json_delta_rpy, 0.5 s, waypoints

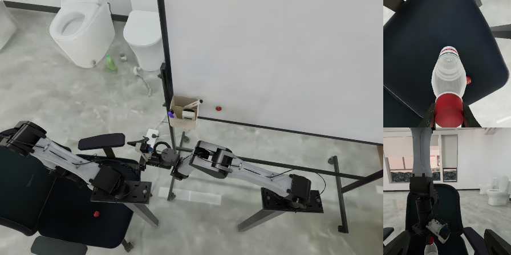R 167 332 910, 11 97 20, 99 -10 -1, 92. L 105 568 689, 6 -5 -100, -64 -77 0, 30. Camera -195 46 1799, 49 2 -87, 5 -100 0

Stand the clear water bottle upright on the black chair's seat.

{"right": {"position": {"x": 0.0, "y": -0.1, "z": -0.2}, "rotation": {"roll": -0.1, "pitch": -0.3, "yaw": 0.7}}, "left": {"position": {"x": 0.1, "y": 4.7, "z": 1.1}, "rotation": {"roll": 0.4, "pitch": 0.4, "yaw": 0.6}, "grip": 0.77}}
